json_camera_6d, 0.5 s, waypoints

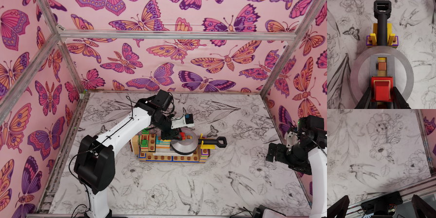R 443 203 712, 7 48 87, 93 30 -24, 93. L 70 114 817, 62 50 60, -1 77 -63, 31. Camera 879, 1 -64 -77
{"right": {"position": [0.443, 0.203, 0.712], "rotation": [0.372, -0.823, 0.429, 0.926, 0.295, -0.236], "gripper": 0.093}, "left": {"position": [0.070, 0.114, 0.817], "rotation": [0.784, -0.387, -0.486, -0.011, 0.774, -0.633], "gripper": 0.031}}

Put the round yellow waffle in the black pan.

{"right": {"position": [0.443, 0.204, 0.712], "rotation": [0.372, -0.821, 0.433, 0.926, 0.296, -0.235], "gripper": 0.095}, "left": {"position": [0.071, 0.127, 0.811], "rotation": [0.774, -0.231, -0.590, -0.014, 0.924, -0.381], "gripper": 0.029}}
